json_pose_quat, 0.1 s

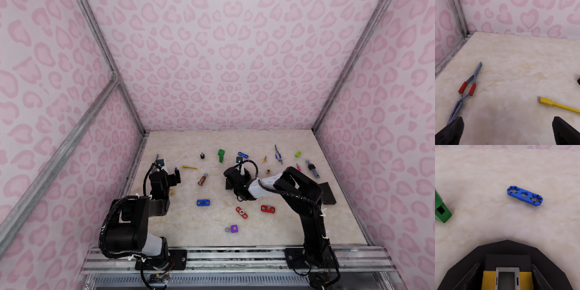R 404 -40 31, 85 -7 -52, -7 -100 3, 46. L 372 330 94, 92 13 -37, 15 -99 2, 92. Camera -133 67 872, 66 0 -75, -1 -100 -1
{"right": {"position": [0.404, -0.040, 0.031], "rotation": [0.029, 0.871, -0.023, 0.489], "gripper": 0.046}, "left": {"position": [0.372, 0.330, 0.094], "rotation": [0.033, -0.826, -0.067, -0.559], "gripper": 0.092}}

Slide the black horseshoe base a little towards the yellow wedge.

{"right": {"position": [0.378, -0.038, 0.045], "rotation": [0.031, 0.871, -0.022, 0.491], "gripper": 0.055}}
